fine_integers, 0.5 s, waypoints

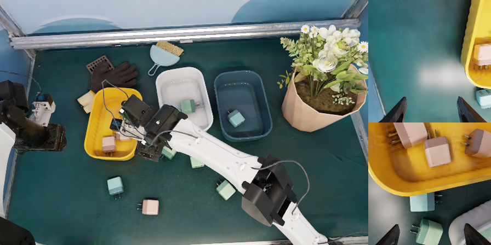R 334 124 93, 19 26 -95, 95 -29 11, 78. L 323 388 140, 12 4 -99, -5 -100 -4, 63. Camera 73 20 847, 38 0 -92, -5 -100 -2
33440,12368,9264,-24011,-18106,-4834,7837,32321,38813,14032,-30959,864,-1916,6291

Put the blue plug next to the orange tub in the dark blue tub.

33376,13049,6192,-24328,-18230,-4439,7884,32305,38830,14003,-30961,865,-1904,6412
